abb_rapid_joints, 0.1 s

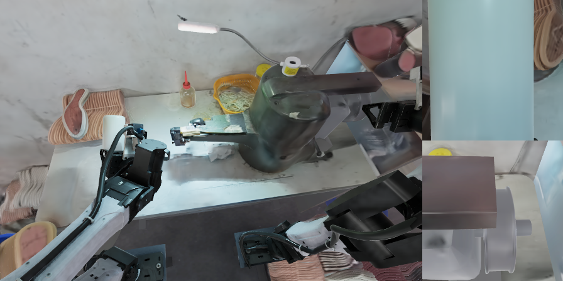R joints -65 91 95 -60 -47 -48, 268 -502 305, 83 -3 -56, -3 -100 1, 92. L joints -30 67 35 -16 -62 3, 298 221 174, 72 61 -33, 27 -68 -68, 56. Camera 3 -3 699, 49 -9 -87, -14 -99 3
T_ROB_R: MoveAbsJ [-65.3,91.0,95.2,-60.4,-47.4,-47.8], vmax, fine, tool0;
T_ROB_R: g_MoveTo 91.8;
T_ROB_L: MoveAbsJ [-30.1,66.7,34.9,-15.5,-62.3,2.6], vmax, fine, tool0;
T_ROB_L: g_MoveTo 56.5;

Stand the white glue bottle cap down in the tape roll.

T_ROB_L: MoveAbsJ [-30.2,70.1,32.1,-5.0,-63.1,-16.4], vmax, fine, tool0;
T_ROB_L: g_MoveTo 16.0;
